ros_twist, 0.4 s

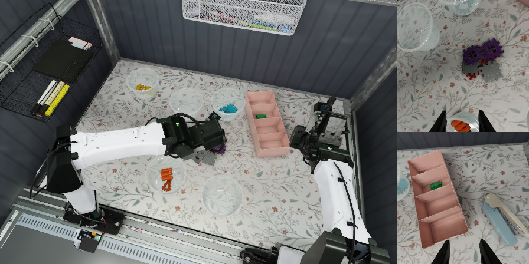R 387 -310 192, 71 5 -70, 0 -100 -7, 35. L 276 21 182, 56 5 -83, -36 -88 -29, 35. Camera -94 -89 864, 51 14 -85, 25 -97 0

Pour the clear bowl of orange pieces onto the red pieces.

right_twist: {linear: {x: 0.000, y: 0.000, z: 0.000}, angular: {x: 0.00, y: 0.00, z: 0.00}}
right_gripper: {position: 0.036}
left_twist: {linear: {x: -0.118, y: -0.007, z: -0.023}, angular: {x: -0.02, y: -0.02, z: -0.06}}
left_gripper: {position: 0.036}
